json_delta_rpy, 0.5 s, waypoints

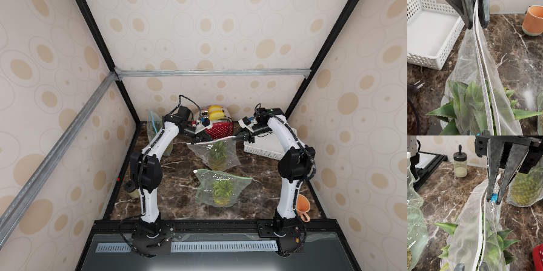R 364 -97 280, -17 93 -33, 98 20 5, 12. L 371 28 259, -7 -87 -48, -100 6 3, 8. Camera -126 65 886, 64 -1 -77, -1 -100 0

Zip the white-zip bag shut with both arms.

{"right": {"position": {"x": 0.8, "y": 2.2, "z": 2.5}, "rotation": {"roll": 1.3, "pitch": 0.1, "yaw": 0.0}, "grip": 0.06}, "left": {"position": {"x": -0.9, "y": -55.5, "z": 26.4}, "rotation": {"roll": 1.1, "pitch": -1.9, "yaw": 1.2}, "grip": 0.07}}
